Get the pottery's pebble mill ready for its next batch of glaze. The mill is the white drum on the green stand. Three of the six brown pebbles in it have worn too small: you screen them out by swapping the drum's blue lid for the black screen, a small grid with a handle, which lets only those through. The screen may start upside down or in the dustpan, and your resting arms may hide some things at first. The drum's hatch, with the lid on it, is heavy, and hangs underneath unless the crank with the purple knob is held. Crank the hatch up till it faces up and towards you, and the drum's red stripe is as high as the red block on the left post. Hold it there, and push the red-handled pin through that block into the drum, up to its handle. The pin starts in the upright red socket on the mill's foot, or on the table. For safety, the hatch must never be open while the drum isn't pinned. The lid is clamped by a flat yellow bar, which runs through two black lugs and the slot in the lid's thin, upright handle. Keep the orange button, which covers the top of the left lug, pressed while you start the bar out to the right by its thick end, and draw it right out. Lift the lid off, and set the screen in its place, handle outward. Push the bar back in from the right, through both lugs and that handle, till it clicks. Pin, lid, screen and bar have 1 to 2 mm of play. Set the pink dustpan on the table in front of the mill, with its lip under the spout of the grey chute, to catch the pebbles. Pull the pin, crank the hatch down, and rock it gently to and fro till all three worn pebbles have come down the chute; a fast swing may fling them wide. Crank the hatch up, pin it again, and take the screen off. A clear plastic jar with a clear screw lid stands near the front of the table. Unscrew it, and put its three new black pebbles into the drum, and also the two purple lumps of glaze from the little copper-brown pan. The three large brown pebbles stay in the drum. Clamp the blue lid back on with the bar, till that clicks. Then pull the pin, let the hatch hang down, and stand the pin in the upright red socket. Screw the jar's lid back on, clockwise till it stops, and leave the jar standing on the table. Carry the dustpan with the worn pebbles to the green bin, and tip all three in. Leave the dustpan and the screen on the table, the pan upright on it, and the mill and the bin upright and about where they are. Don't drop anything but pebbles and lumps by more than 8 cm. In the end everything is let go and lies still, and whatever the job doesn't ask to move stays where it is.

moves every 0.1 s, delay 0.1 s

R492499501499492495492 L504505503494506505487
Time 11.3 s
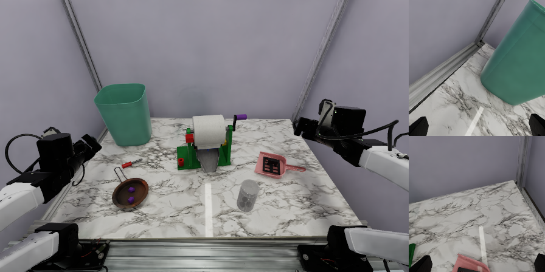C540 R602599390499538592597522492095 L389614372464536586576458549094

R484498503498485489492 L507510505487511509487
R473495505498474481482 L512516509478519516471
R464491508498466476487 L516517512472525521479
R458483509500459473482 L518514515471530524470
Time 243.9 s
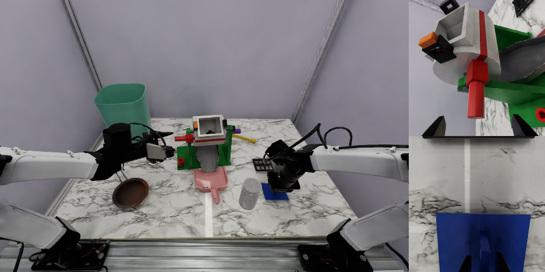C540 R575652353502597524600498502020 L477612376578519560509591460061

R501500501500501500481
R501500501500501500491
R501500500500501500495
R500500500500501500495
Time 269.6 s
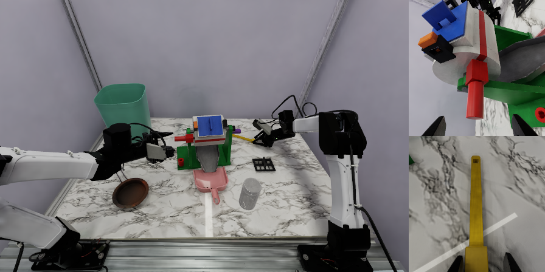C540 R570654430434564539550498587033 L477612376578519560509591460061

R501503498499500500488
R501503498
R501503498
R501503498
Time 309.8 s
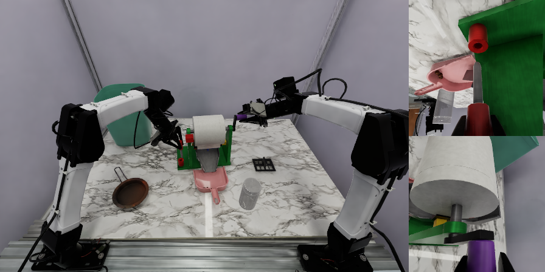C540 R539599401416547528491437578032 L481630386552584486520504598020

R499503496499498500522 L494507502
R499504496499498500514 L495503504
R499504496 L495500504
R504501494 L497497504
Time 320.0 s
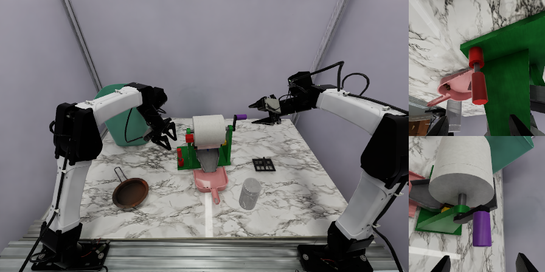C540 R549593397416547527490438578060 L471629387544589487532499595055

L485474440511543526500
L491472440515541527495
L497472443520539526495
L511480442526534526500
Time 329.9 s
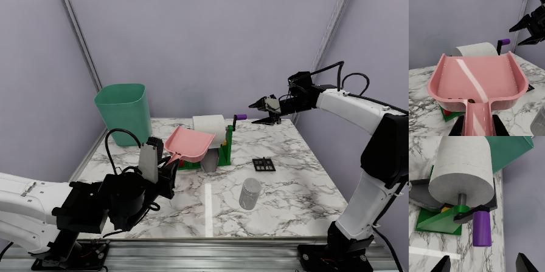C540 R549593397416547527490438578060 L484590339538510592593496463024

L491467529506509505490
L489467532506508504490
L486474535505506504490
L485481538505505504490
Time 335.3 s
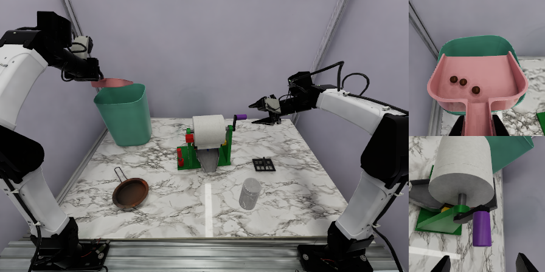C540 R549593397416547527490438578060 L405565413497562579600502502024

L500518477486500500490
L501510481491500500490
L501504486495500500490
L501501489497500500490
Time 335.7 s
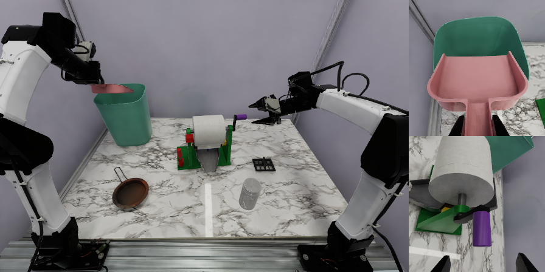C540 R549593397416547527490438578060 L405570410497570571600502502024

L501499491
L500498493
L500496495
L500494497
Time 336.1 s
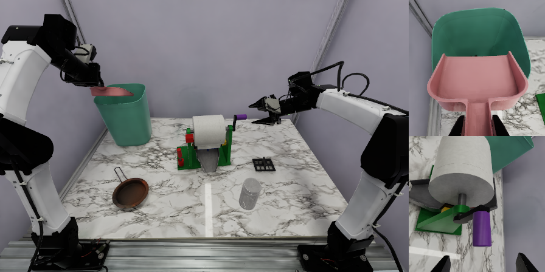C540 R549593397416547527490438578060 L405571409497573568600502502024

L500494498
L500494498
L500495499
L500496500
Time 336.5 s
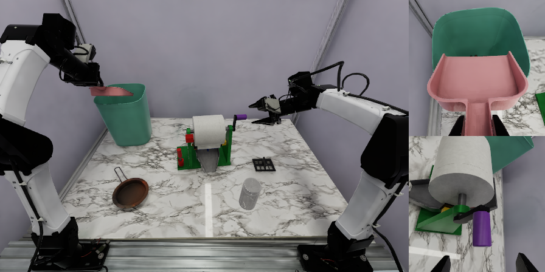C540 R549593397416547527490438578060 L405570408497573569600502502024

hold
L500501503
L500502503
L500502503
L500502502
L500502503
L500502502
L500502502
L500502502
L500502502
L500502502
L500502502
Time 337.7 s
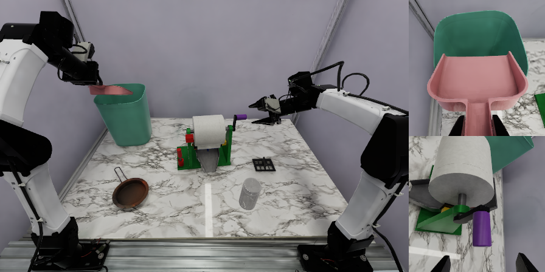C540 R549593397416547527490438578060 L405569408497572570600502502024

L500502501
L500502501
L500503501
L500502501
L500502501
L500503501
L500502501
L500499496508500500490
L500496490516500500490
L500489474528500500490
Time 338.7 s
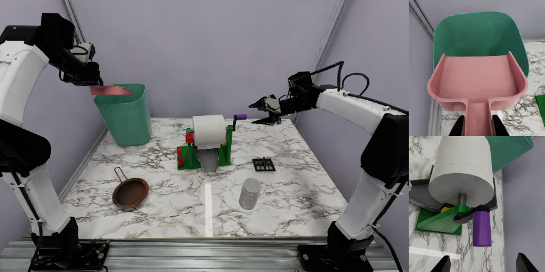C540 R549593397416547527490438578060 L405573408497572569600502502024

L501462464542500500490
L500455446539500500490
L500457438532499499490
L500465434523499499490
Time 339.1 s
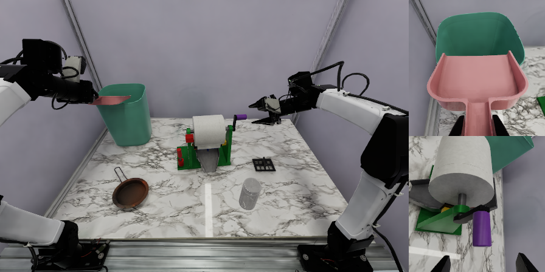C540 R549593397416547527490438578060 L406572392497553585600502502024

L499481429515499499490
L506499427506499498490
L513511427499499496490
L529532437487499492490
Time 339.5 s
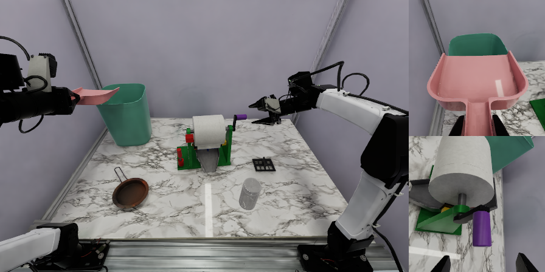C540 R549593397416547527490438578060 L407563370497535594600502502024

L543549448477498488490
L547562458471494489490
L542566462470488492490
L533562464476482498490
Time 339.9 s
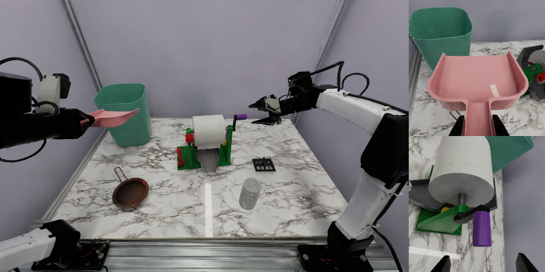C540 R549593397416547527490438578060 L428573352515550586599492488024

L527556466482479502490
L524554469491479505490
L522555472497481507490
L520559475505484508490
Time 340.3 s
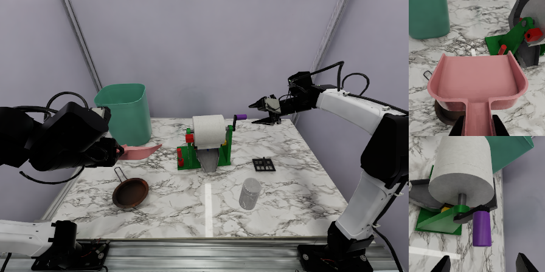C540 R549593397416547527490438578060 L446593340511568572599492492024

L520558478510488508490
L523557481516493505490
L528552483520498501490
L534550484525503496490
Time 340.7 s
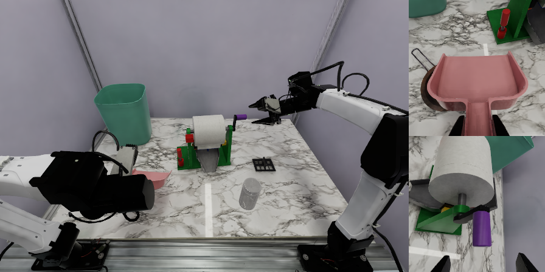C540 R549593397416547527490438578060 L457615330500568574600505496024

L539548484528508493490
L539543486529511491490
L539538488529512489490
L530528494523509489490
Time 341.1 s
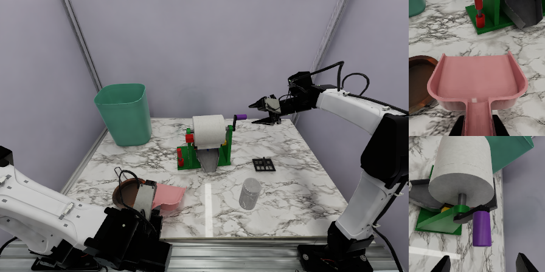C540 R549593397416547527490438578060 L469635323508553585599508485024

L520522498519506490490
L510515502514503492490
L503512504511501495490
L499508504510501497490
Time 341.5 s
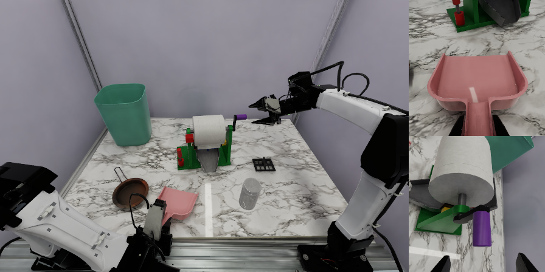C540 R549593397416547527490438578060 L476646321517542589598503480023

L496508503507500499490
L495509502505500500490
L494511501504500501490
L492509501503500502490
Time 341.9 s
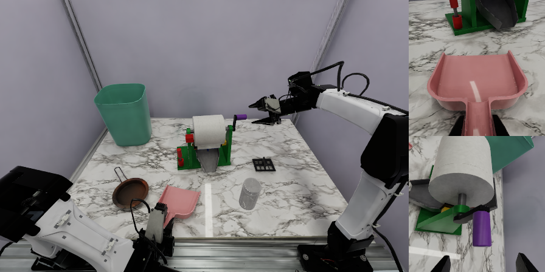C540 R549593397416547527490438578060 L477648322519536591598501480023

L492507500
L491505500
L491504500
L491504500
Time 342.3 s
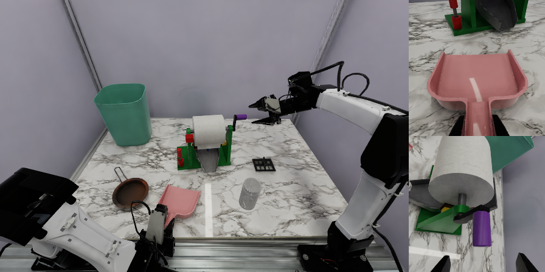C540 R549593397416547527490438578060 L477649322519534592598501480023

L491504500
L491504500
L492504500
L493504501
L495503501499500503490
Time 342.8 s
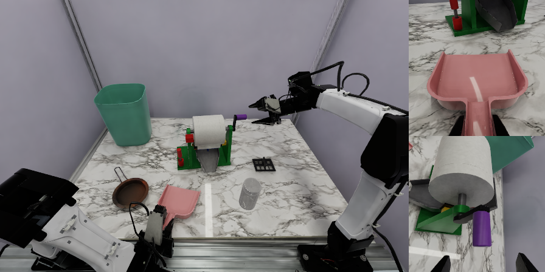C540 R549593397416547527490438578060 L477649322520533592598500479023

L495503501499500503490
L496502500
L498502500
hold
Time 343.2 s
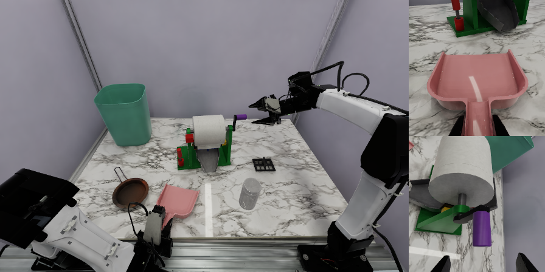C540 R549593397416547527490438578060 L476649322519532593598501479023

hold
hold
L500501500498500501505
hold
hold
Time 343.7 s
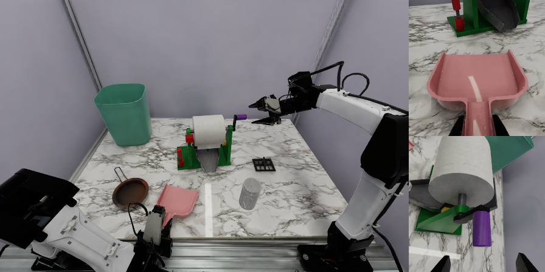C540 R549593397416547527490438578060 L476649322519532593598502479024

hold
hold
L500501499499500500514
L500501499499500500511
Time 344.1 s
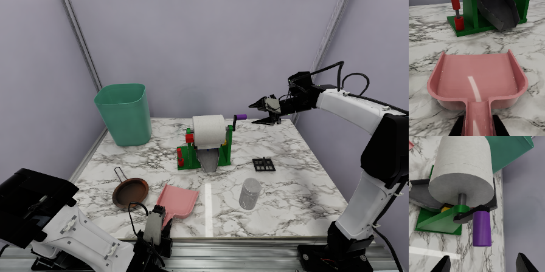C540 R549593397416547527490438578060 L475650322519534592598502479025

L501499500500500500508
L504491502505500498500
L504488503507500497500
L505488503507500497500
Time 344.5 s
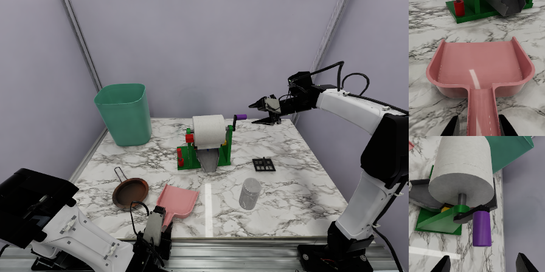C540 R549593397416547527490438578060 L474653321517541590598504479035

L505488503507500497516
L505489503506500497516
L505491502505500497510
L504494501503500497500
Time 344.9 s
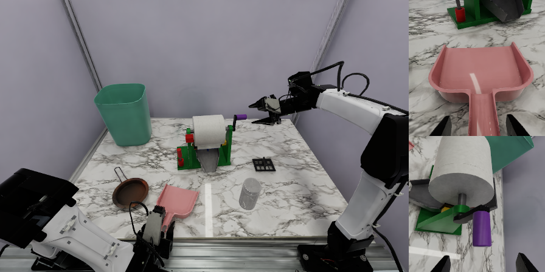C540 R549593397416547527490438578060 L475651322518537591598504479050

L503497500
hold
hold
L500502500
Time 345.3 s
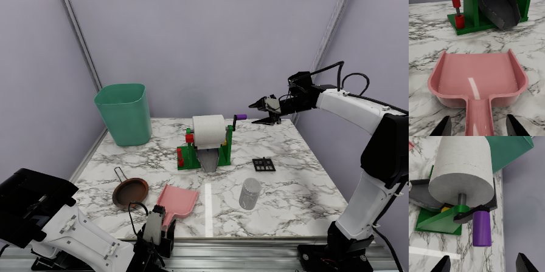C540 R549593397416547527490438578060 L475649322519534592598502480050

L499497498
L499491495
L498482493
L498475490
L496466489
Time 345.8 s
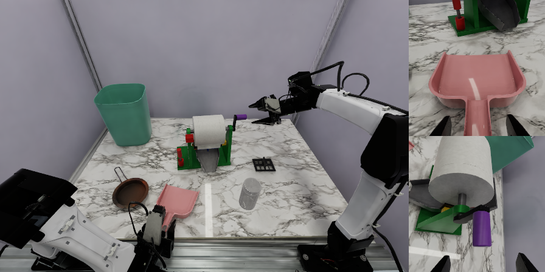C540 R549593397416547527490438578060 L476648321518534592598502480050

L494460489
L492462491
L490466493
L489479496499500504500
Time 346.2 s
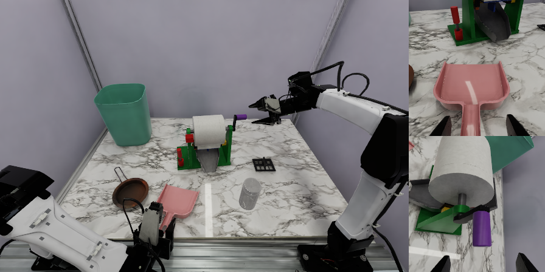C540 R549593397416547527490438578060 L477637318520533592598500479050

L490488498499500504500
L492495499499500503500
L495497499
L496497498
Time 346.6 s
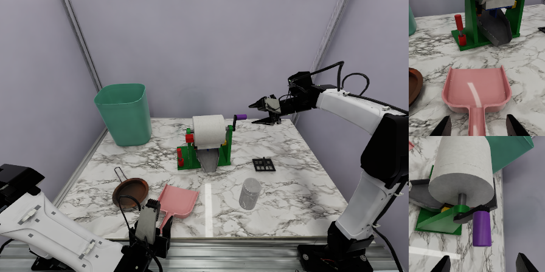C540 R549593397416547527490438578060 L475633318518533593598503480050

L497498498
L498498498
L498499498
L498501499
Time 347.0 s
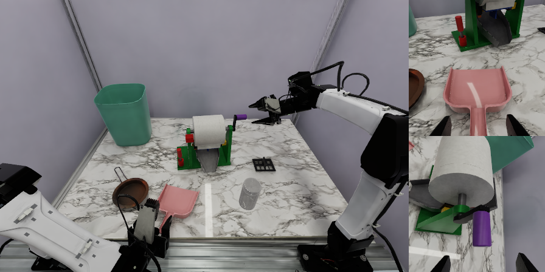C540 R549593397416547527490438578060 L475632317519533593598503479050

L499502499
L500502499
hold
hold
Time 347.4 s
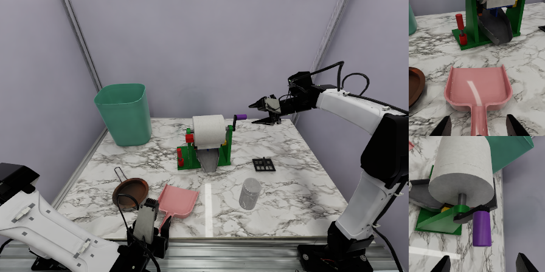C540 R549593397416547527490438578060 L474633317518534592598503479050

hold
hold
hold
hold
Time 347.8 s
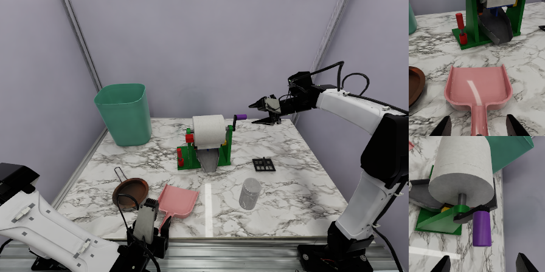C540 R549593397416547527490438578060 L474633317518535592598503480050

hold
hold
hold
hold
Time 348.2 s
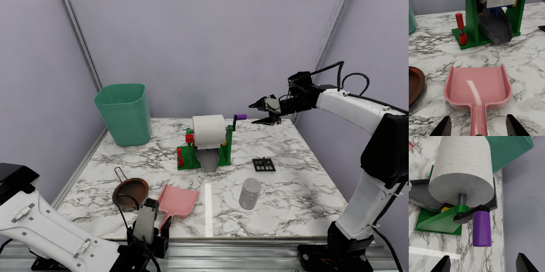C540 R549593397416547527490438578060 L474633317518535592598502480050

hold
hold
hold
hold
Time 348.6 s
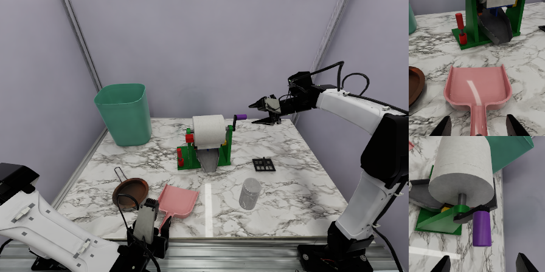C540 R549593397416547527490438578060 L474633317518535592598502480050

done
